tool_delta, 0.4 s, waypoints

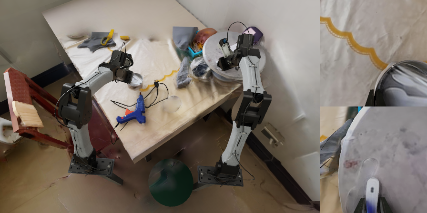R 322 792 660, -24 83 51, 91 1 41, 21. L -179 873 633, 15 86 48, 95 1 -31, 4. Camera 956, 0 89 46, 100 0 0

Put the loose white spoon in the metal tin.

R479497511500492504479 L536636467484512523496
